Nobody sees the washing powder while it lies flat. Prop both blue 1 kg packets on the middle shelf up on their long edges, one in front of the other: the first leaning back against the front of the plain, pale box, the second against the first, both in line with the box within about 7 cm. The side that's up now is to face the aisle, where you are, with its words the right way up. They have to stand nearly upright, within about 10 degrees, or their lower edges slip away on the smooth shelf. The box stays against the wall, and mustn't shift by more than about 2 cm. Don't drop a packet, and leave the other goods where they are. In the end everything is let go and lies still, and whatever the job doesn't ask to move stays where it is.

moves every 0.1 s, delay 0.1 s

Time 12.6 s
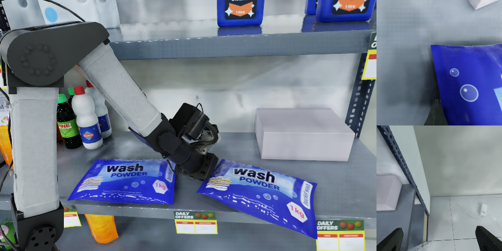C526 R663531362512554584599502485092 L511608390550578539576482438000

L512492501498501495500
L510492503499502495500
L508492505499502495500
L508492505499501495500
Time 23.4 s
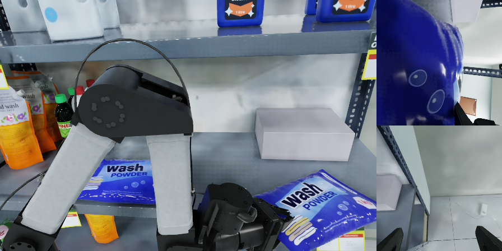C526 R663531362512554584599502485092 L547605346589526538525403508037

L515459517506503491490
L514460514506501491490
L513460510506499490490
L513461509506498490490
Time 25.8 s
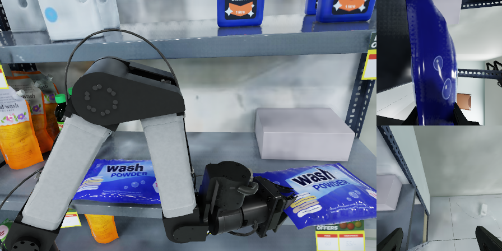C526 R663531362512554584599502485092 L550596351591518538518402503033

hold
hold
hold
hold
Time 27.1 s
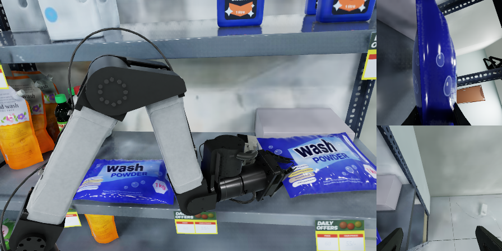C526 R663531362512554584599502485092 L555587368593507536518406471033

L513522512526514509490
L512521511526514507490
L511519511526514505490
L510519512527513505490
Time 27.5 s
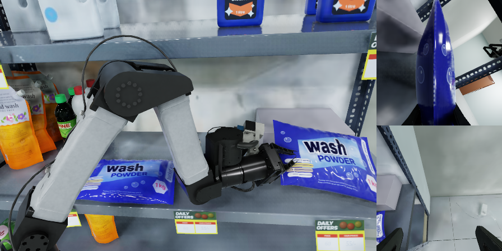C526 R663531362512554584599502485092 L560584375597499526514419443032

L506524514526511506490
L504527515526510507490
L501531517526508507490
L499534520527506507490
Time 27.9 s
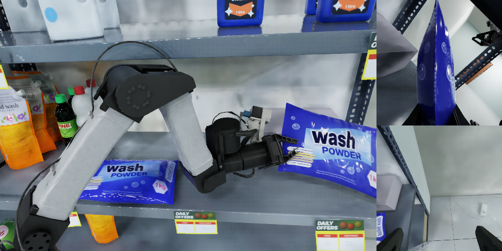C526 R663531362512554584599502485092 L563578380599491513504437423032

L495537523527505506490
L493540525526503507490
L491543525524502507490
L491545523521501508490
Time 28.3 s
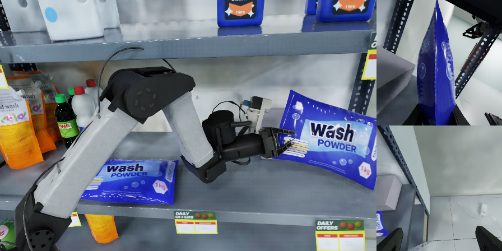C526 R663531362512554584599502485092 L563575386599484504497458409031

L492548520517500508490
L492550517513499509490
L493552515510498509490
L492553515507498509490
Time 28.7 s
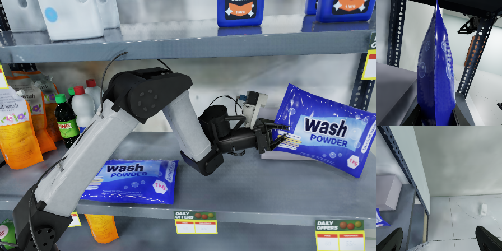C526 R663531362512554584599502485092 L561573390598482497493478403031

L492554516506497509490
L492554518504496509490
L492554520504495509490
L493555518501495509490
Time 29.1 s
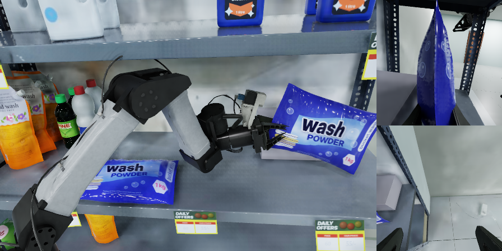C526 R663531362512554584599502485092 L560573391598481492490490401031

L494555516498494509490
L495555514495494509490
L496555513494494509490
L496554513494494509490
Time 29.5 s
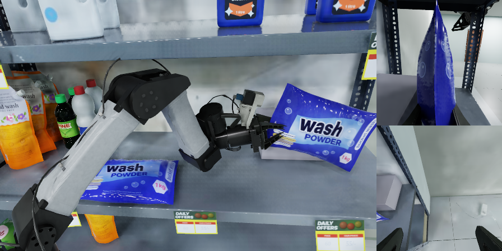C526 R663531362512554584599502485092 L559573392598481491490494401031

L496554513494494510490
L496553512493494510490
L496550511493495509490
L496546509492495509490
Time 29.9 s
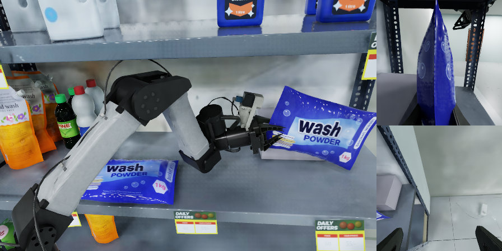C526 R663531362512554584599502485092 L559575394598481493492496400031

L498537504493497507490
L499522498495499505490
L500509493498502502490
L501500492499503500490
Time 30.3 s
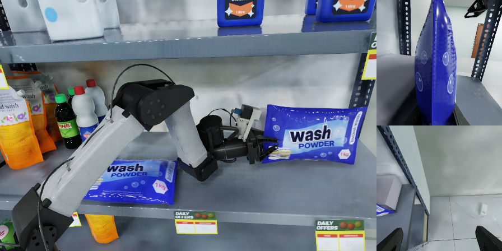C526 R663531362512554584599502485092 L558587398599488500499489401031

L501498492500503500490
L501497492500503500490
L501497492500503500490
L501495494500503499490
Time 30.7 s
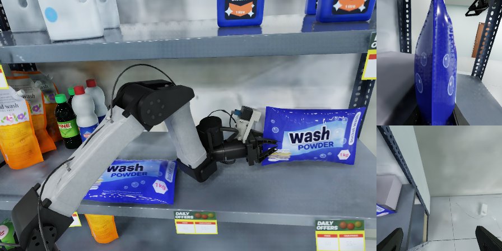C526 R663531362512554584599502485092 L558587398599489500499489401031

L501495495
L501494496
L501495496
L501494497
L501495497
L501495497
L501495497
L501495497
L501495498
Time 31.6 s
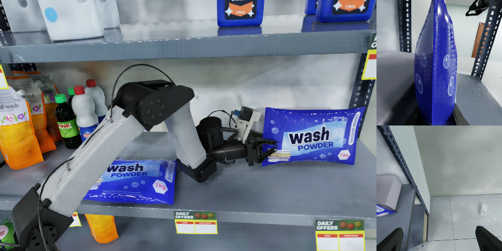C526 R663531362512554584599502485092 L557588397599489500499488401031

L501495498
L501496498
L501496499
L501496500
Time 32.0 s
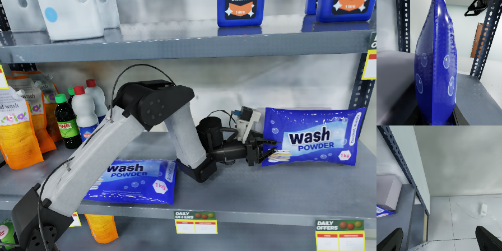C526 R663531362512554584599502485092 L557587397599489499498488401031

L501496500
L501496501
L501496501
L501496501
L501496501
L500496501
L500496501
L500497501
L500498505500501499490
L499500509498502499490
L499500511498503499490
L499502510498503499490
